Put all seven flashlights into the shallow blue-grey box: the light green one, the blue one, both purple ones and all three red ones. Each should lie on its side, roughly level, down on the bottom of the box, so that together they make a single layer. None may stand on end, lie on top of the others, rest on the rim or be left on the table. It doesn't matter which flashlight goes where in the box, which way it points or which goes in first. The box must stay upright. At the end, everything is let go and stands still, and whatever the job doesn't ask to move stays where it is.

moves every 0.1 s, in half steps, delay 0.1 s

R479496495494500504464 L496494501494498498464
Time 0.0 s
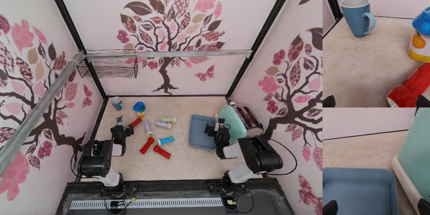C550 R594692377512532594599506485094 L432696377482539590598501519094

R458492488489500507464 L491488501491498497464
R419482477478502514481 L486474504483494494480
R400472472473508518500 L482458511482492492500
R380480462461512523500 L478460508476490490500
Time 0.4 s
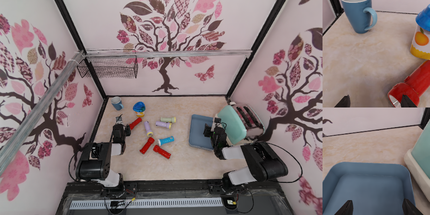C550 R583689375506537593599509490059 L431694377482545588598501520058

R379502446446518524500 L479476499470490490500
R379522434436524521500 L480490491466490488500
R383528427435526518500 L481492487466492488500
R386536426434528516500 L483488488470492490500
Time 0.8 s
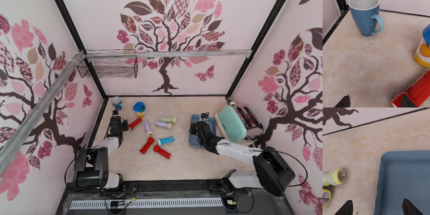C550 R555682371496553585597523490059 L428688379479555581597500525058

R390542425434530514500 L484482490473492491500
R388538426437530512500 L486480491475492492500
R383532427439528513500 L486480491477492492500
R378534425439526513500 L486482491479492493500
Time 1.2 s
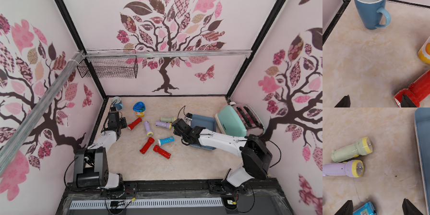C550 R530684363494575566593528476059 L426685379479565573596499528058

R376536424439524513500 L486488491479492493500
R374540424437524512500 L488494492481492494500
R373544421437522511500 L487496494481492494500
R382544424438520509500 L489496494485494495500
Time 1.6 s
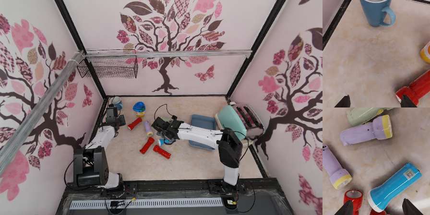C550 R504687355489589545587531461059 L424682379479571567595499531058

R390546425441518505500 L489492496487494496500
R414542431447516501500 L491492497489494496500
R431540436452516499500 L492490497491494497500
R458536444460512495500 L492492499492496497500
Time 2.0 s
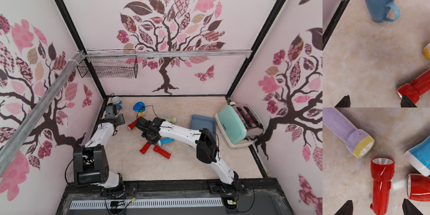C550 R481691349481595524581529449059 L424681378479575562594500533058

R474532451467510491500 L492492499494496498500
R498524461477506488500 L492494499496496499500
R512520470483504488500 L494494500
R524518474488502485500 L495494503
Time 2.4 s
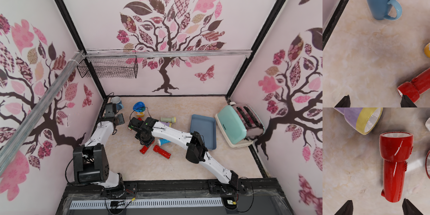C550 R472694345479597513578524443059 L423681378479577560594500534058

R521514482491502489500 L494492504
R517514487493502489500 L494492504
R515512488494502492500 L495496503
R512512489494500492500
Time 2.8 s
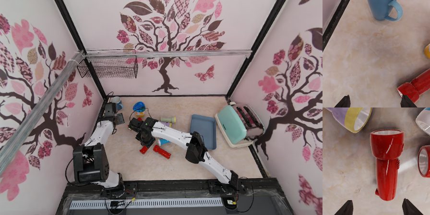C550 R474694343482598510578521441059 L423680378478577560594500534058

R509510492496500494500
R506508496
R501504498
hold
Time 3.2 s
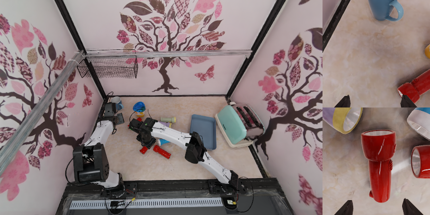C550 R476696342485599508579517441059 L423680378478577560594500535058

hold
hold
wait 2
R505514504501496498493
R509530505499494496493
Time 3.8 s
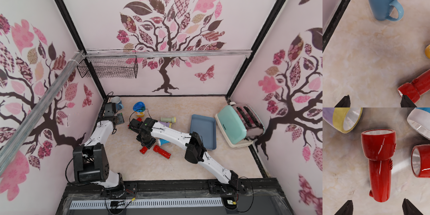C550 R475696342485599508579517441057 L423680378478577559594500535058

R509550510498492493500
R508558515499492496500
R502566520500494500500
R501576522
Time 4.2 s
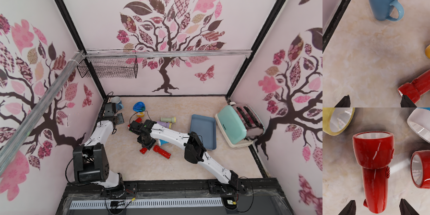C550 R476702341488599506581513442052 L423680378478577559594500535058

R498562525
R495548528504498506500
R498530525
R499518521
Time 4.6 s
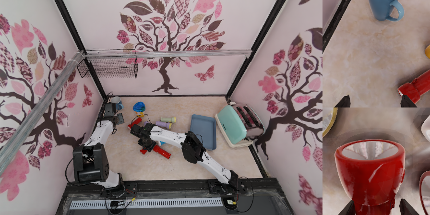C550 R476712342488599506581513443052 L423680378478577559594500535058

R500510519
R505510516
R508510515
R509508511
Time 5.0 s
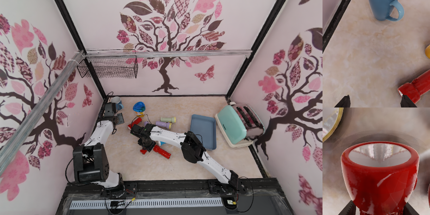C550 R475712343487599507581515444052 L423680378478577559594500535058

R506504506501500498463
R503502503501500498463
R500500500501500498479
R501500498501500498479
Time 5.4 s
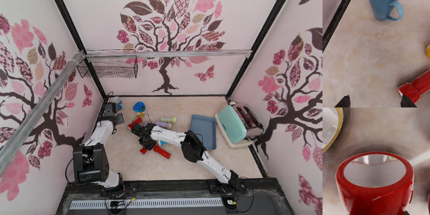C550 R476713345487599507581515444037 L423680378478577559594500535058

R501480498501500498479
R501460498
R500420500501500503490
R500386500504500508490
R521372507504496506490
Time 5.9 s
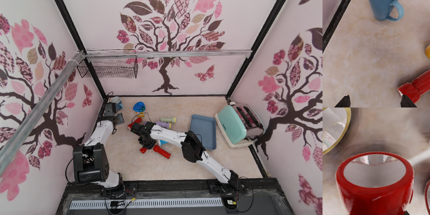C550 R476709345487599507581515444037 L423680378478577559594500535058

R544366515503492503490
R585376535501488503490 L522506497
R615376554503486505490 L542512493
R640394566504484508490 L580526487
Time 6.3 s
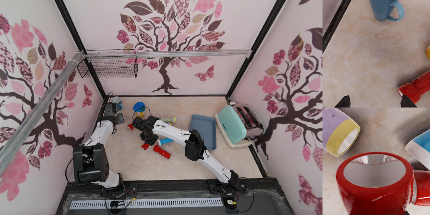C550 R483699348490599505584511446037 L423680378478577560594500535058

R641414575506482513490 L607540477
R635440575506478513490 L618544470
R625456574508474513490 L613540471502492501500
R622460575508472513490 L601534475504488501500
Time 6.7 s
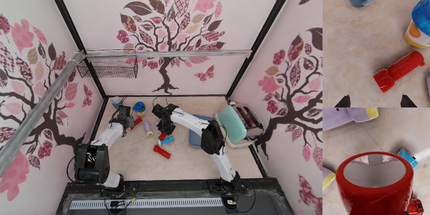C550 R510692361492600502586508449037 L442686376481578559595501530058

R623458573510470514490 L592538476502486501500
R626452576510470514490 L580542476500484500500
R629452575510470514490 L572540476500486500500
R621454568511470512490 L565534477502486501500
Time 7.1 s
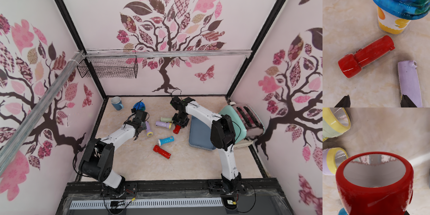C550 R534693374491600500589509456037 L460691373481578560595501530058

R613456559509470510490 L559526482502488501500
R596458547508472509490 L553520488504488501500
R582458545508474509490 L546512490504490501500
R565466539506476508490 L537510491501490503500
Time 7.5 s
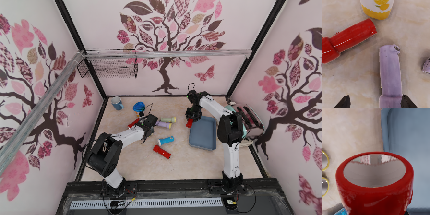C550 R555691385489599501593511464037 L472696371480578560595500532058

R555480531503480505490 L529510489501492503500
R540488520501484504490 L518510489499492504500
R527488513501486504490 L511510487498494506500
R510482508502490507490 L501506490498494506500
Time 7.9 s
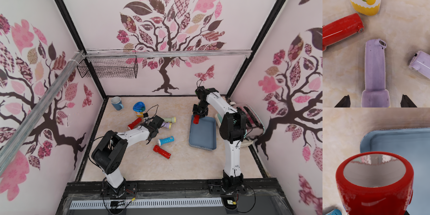C550 R566690390489599501595511471037 L478697371480577561594499533058

R499478504504494508490 L495504490498496506500
R491480501504496508490 L491504490498496506500
R491480501502498507490 L491504490496498507500
R491480501503498505490 L491504489496498507500
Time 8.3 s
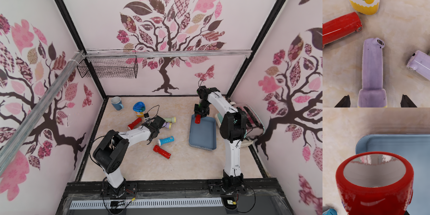C550 R567690391488599500596511474037 L479698371479577561594498534058

R491480501503500505490 L491504489496498507500
R493484502503500505490 L492504491496498505500
R494488500 L496502494
R496488501 L497502497
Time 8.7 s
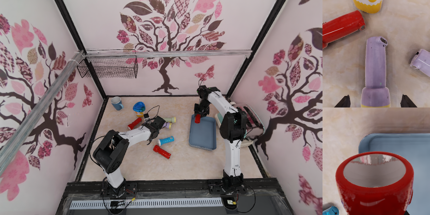C550 R567689391487599500596513475037 L478698370477577560594501535058

R497490501
R499492502
R500494500
R500494500
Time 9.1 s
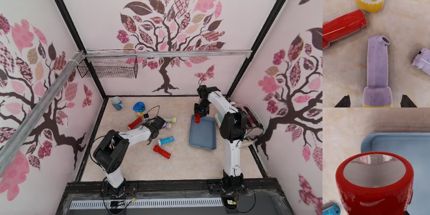C550 R566688391486599500596514475037 L478698369476577559593501536058

R500494500
R500494500
R500494500
R500494500
R500494500
R500494500
R500494500
R500496500
R497512497
R494530492
R493554489 L494524519
R495570496 L485550539500498500500
R494576504 L481568551
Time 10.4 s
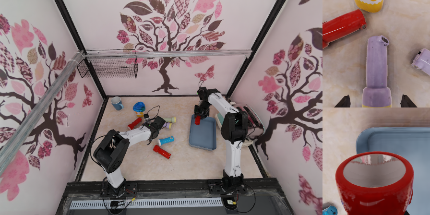C550 R567692389486599499596513474037 L478699370476577559593501536058

R492576510 L477572556
R491572514 L486554548503504497500
R492570512 L495540540504506495500
R492568510 L501522528504506495500
